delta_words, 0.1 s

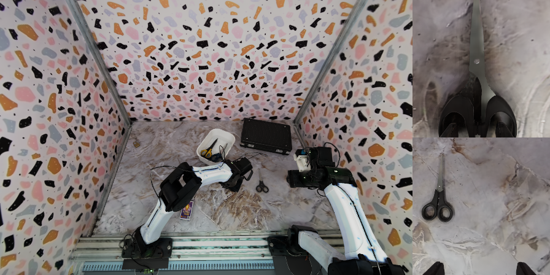R 387 694 357, 0 91 42, 100 0 1, 60. L 129 863 407, 11 97 21, 88 0 -47, 29. Camera 880, 0 76 65, 100 0 0

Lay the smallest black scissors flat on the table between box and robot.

R right 0 open 1 L up 3 close 1
